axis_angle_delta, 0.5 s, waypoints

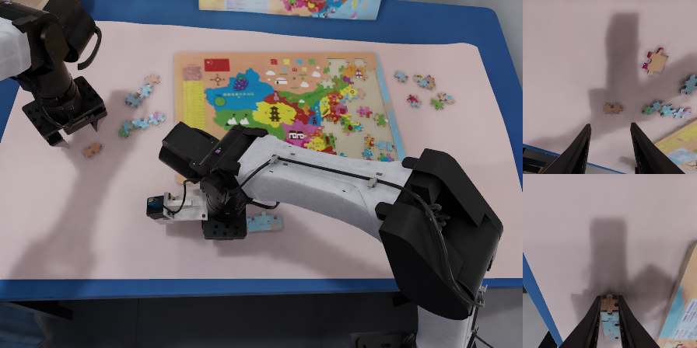R 229 -24 15, -1 4 -100, 100 0 -1, 25. L 380 215 53, -1 -1 -100, 62 -79 0, 53. Camera 15 0 700, 41 -13 -90, -5 -99 12

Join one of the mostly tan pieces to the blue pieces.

right position: 0.2 -0.9 -0.1; rotation: -0.94 -0.29 0.19 2.6; gripper: 1.9
left position: 0.0 0.0 0.0; rotation: -0.23 0.52 -0.83 0.1; gripper: 5.3
